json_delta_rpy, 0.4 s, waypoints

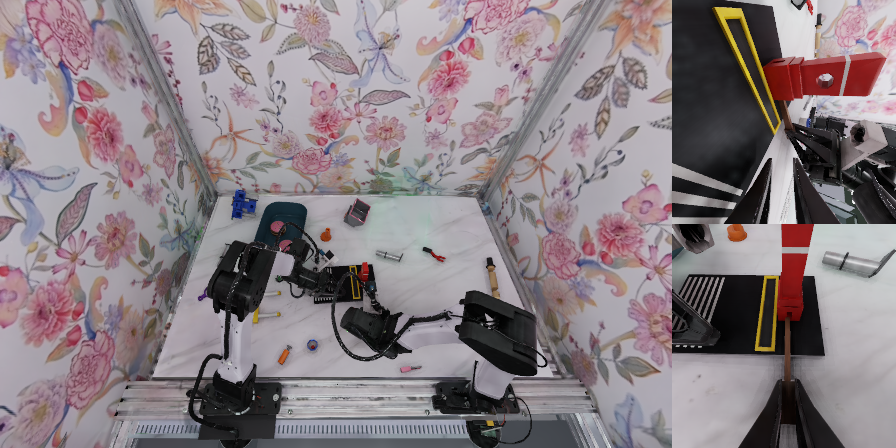R 235 -35 24, 72 5 -69, 8 -100 1, 13. L 282 49 44, -20 -89 -40, -18 -37 91, 22. Camera -124 71 882, 63 -1 -77, 0 -100 1

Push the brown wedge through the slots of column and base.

{"right": {"position": {"x": 14.0, "y": 0.0, "z": 0.0}, "rotation": {"roll": -0.6, "pitch": 0.3, "yaw": -0.1}, "grip": 0.10}, "left": {"position": {"x": -0.3, "y": 0.3, "z": 0.4}, "rotation": {"roll": 0.1, "pitch": 0.1, "yaw": -0.3}}}
